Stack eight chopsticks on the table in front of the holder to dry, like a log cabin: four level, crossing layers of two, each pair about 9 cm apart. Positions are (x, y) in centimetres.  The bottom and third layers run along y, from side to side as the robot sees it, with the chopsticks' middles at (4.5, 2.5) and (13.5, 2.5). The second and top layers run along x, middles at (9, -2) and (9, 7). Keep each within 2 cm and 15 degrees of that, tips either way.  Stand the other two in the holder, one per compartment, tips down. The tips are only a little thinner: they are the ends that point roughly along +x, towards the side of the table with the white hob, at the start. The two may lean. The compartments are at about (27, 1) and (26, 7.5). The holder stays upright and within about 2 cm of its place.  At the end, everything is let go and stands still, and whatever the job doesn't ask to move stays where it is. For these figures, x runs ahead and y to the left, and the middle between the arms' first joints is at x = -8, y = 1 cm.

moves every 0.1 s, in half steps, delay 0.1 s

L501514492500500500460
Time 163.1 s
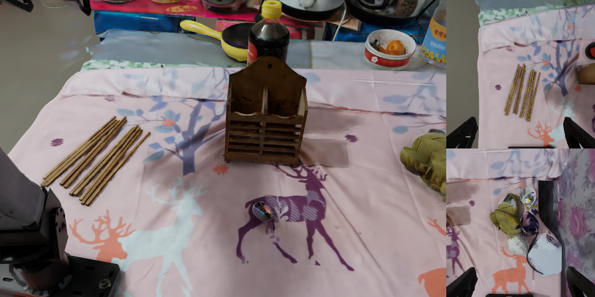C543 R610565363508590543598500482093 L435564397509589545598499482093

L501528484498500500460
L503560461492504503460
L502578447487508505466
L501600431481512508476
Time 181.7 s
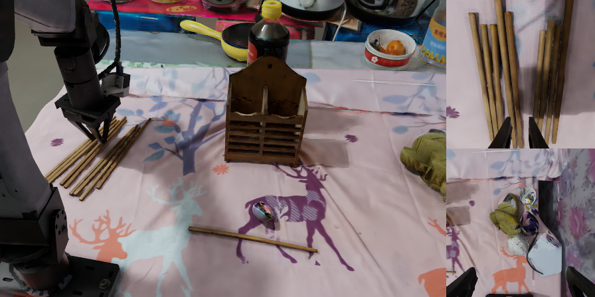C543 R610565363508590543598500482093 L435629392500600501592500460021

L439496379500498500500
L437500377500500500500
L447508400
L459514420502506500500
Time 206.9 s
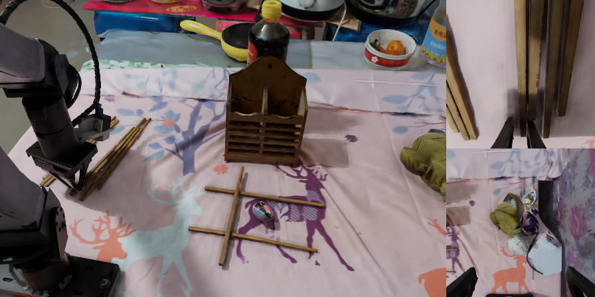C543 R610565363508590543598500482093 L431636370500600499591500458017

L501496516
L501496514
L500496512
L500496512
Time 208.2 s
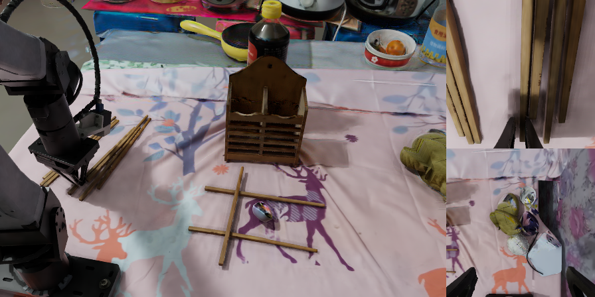C543 R610565363508590543598500482093 L431636373500600502591501459009

hold
hold
hold
hold
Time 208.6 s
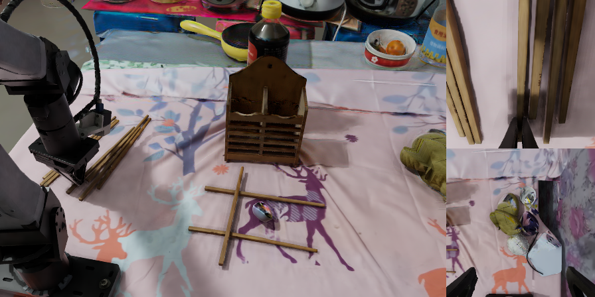C543 R610565363508590543598500482093 L431636373500600502591501459007

hold
L500500498500500500493
L500500498500500500493
L500500500500500500495
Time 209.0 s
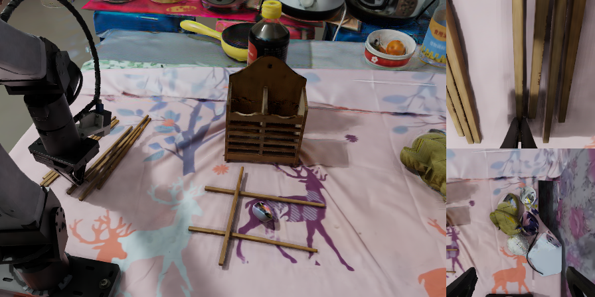C543 R610565363508590543598500482093 L431636372500600501591500459005

L500500498500500500495
L500500498500500500495
L500480498
L500460498
L516438487
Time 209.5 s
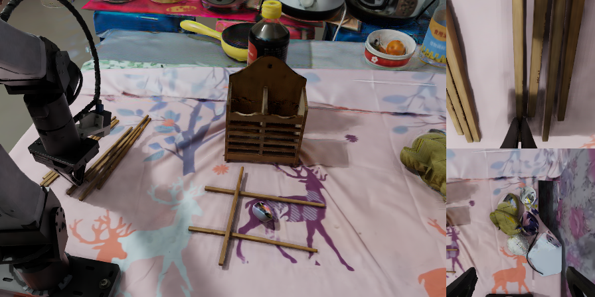C543 R610565363508590543598500482093 L431634372500600500591500459005

L532426474
L569442434500500498495
L592462406497498496495
L609486384495494495495
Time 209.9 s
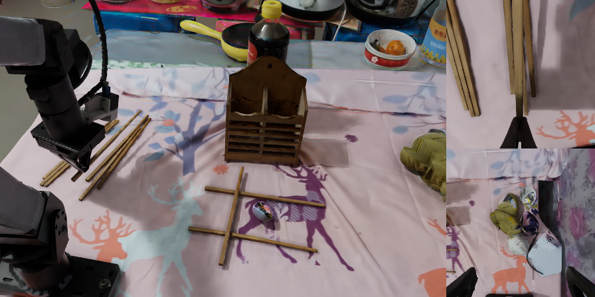C543 R610565363508590543598500482093 L442623368501600507588502453005

L609504376491486496495
L610506382491480496495
L610502392493474495495
L615500406497468492495
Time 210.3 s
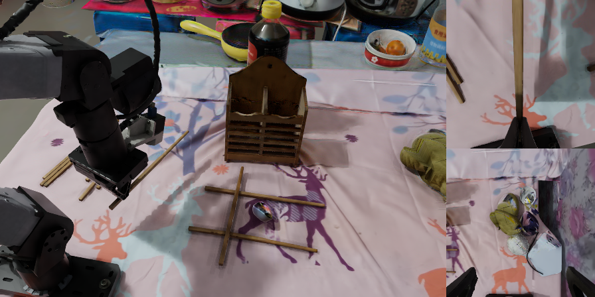C543 R610565363508590543598500482093 L463622348505600504583498444005

L622496421498462490495
L642492445502462487495
L658492463505464485495
L668492475509468482495
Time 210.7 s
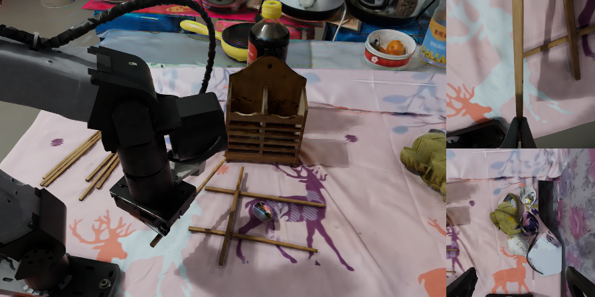C543 R610565363508590543598500482093 L482622334504600501587497450005

L672490483510476480495
L669498491510474486495
L662510497507472493495
L626530511501462504495
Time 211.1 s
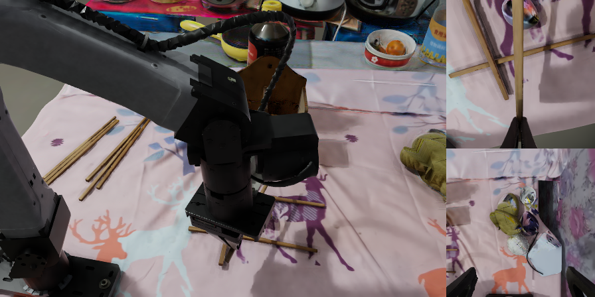C543 R610565363508590543598500482093 L510622329508600503591494459005

L587546521494454513495
L543550523492460514495
L514550520492468512495
L495538515495480507495
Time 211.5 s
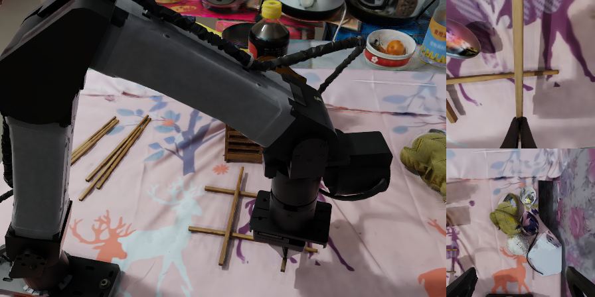C543 R610565363508590543598500482093 L521630331502600501597498476005

L498530511498488502495
L498522509500494502495
L494522509501496504495
L490520510501496504495
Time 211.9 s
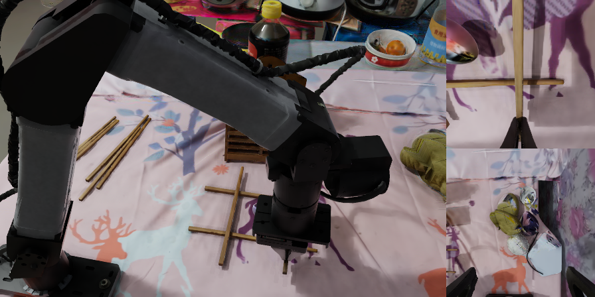C543 R610565363508590543598500482093 L522631331503600500598497479005

L490518510
L490516510
L490516510
L492512510
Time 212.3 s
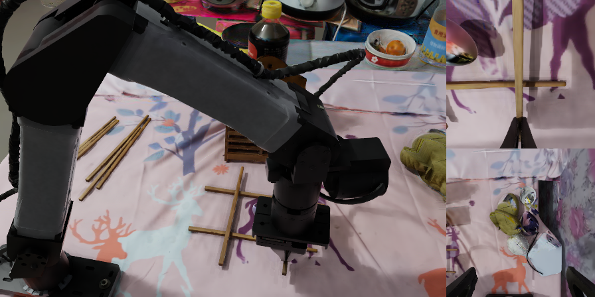C543 R610565363508590543598500482093 L522632331502600500598498480005

L493510507
L497504505
hold
hold
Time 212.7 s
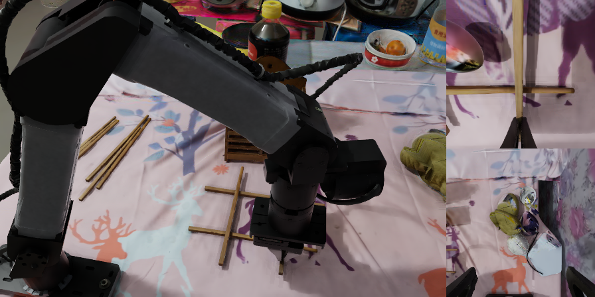C543 R610565363508590543598500482093 L521633332501600500598499481005

hold
L500500502500500502514
L500500502500500502512
L500500502500500500509
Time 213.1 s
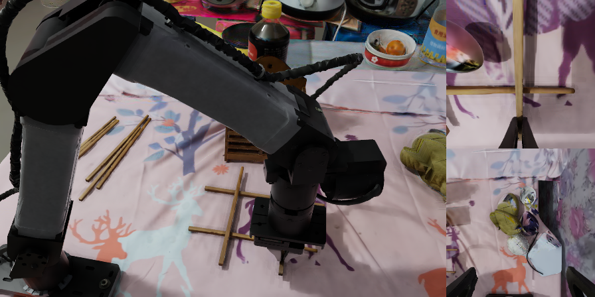C543 R610565363508590543598500482093 L521634332500600500598500481017

L502496502
L502494500
L502496500
L500480500
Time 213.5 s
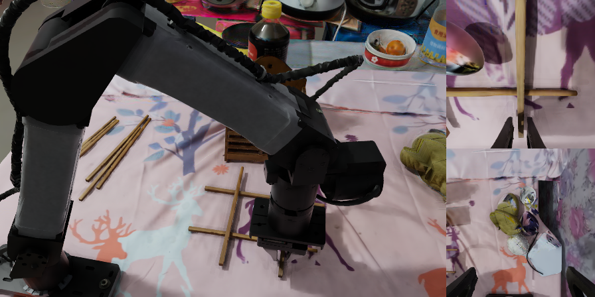C543 R610565363508590543598500482093 L521634332500600500598500481017

L500464500
L477454510500502500506
L457450518502504498506
L411458535500506500500
L375474541500510502500
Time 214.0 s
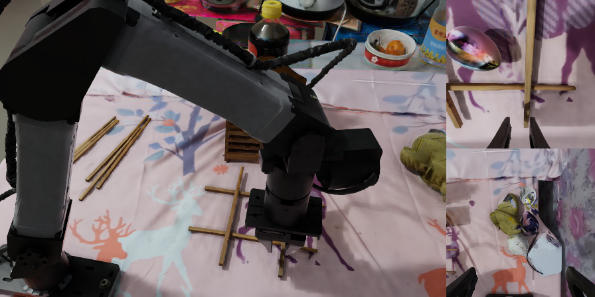C543 R610565363508590543598500482093 L516629335501600500598499482022

L354486547501512504500
L354488547500516500500
L358488549502518498500
L361488550502520498500
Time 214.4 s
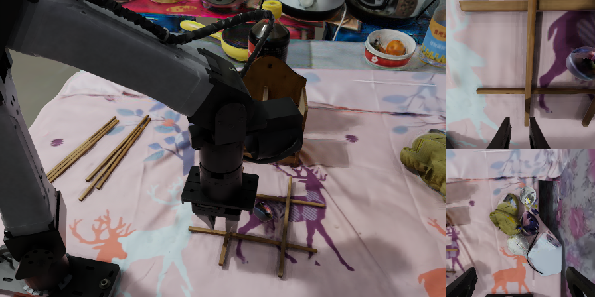C543 R610565363508590543598500482093 L491627344500600499598500482022

L360492548502522500500
L358496545500524502500
L353498541501526504500
L352498537499530504500
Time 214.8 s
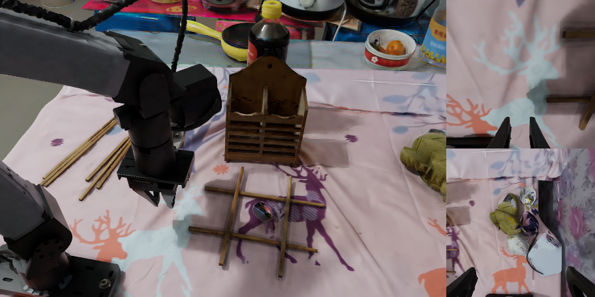C543 R610565363508590543598500482093 L468625354502600501598499482022

L355498539499532504500
L359500540499536504500
L382512534498538502500
L405524526500540502500
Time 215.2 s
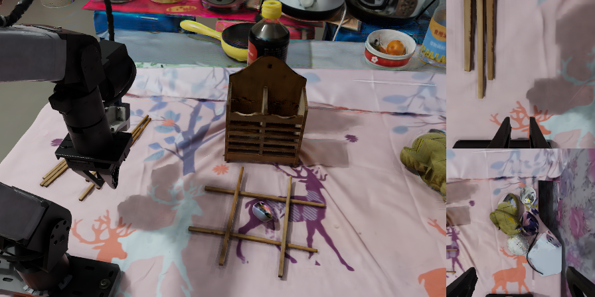C543 R610565363508590543598500482093 L444625363500600501598500482022

L446534516500538500500
L474540515504532497500
L493534516506526497500
L501528514508518497500
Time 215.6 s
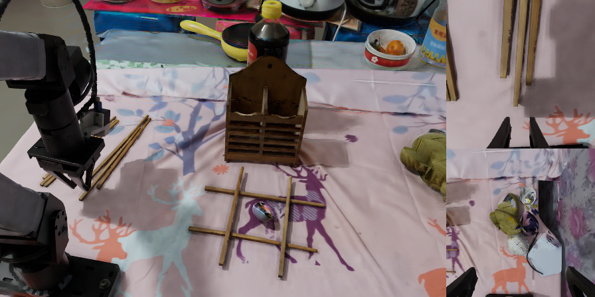C543 R610565363508590543598500482093 L436630363499600498595500470022

L505516513508512497500
L506508511506508497500
L506504509506504497500
L505504505504504497500
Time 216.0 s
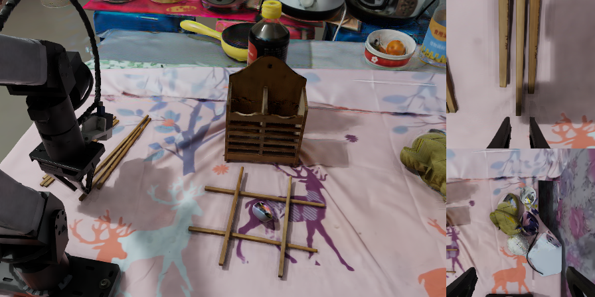C543 R610565363508590543598500482093 L436632364500600500594500467022

L505504505504504497500
L505504505
L505504503
L504502501
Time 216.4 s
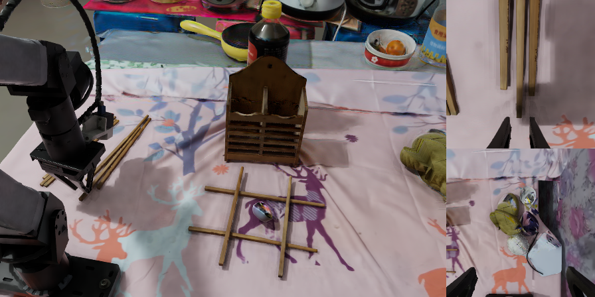C543 R610565363508590543598500482093 L436632365500600501594501466022

hold
hold
hold
L502506500
L500512498500504498500
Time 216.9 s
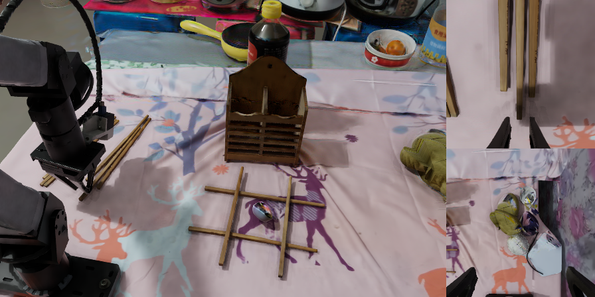C543 R610565363508590543598500482093 L436632365500600501594501466022

L500516500
L500516502
L501514504
L501514504
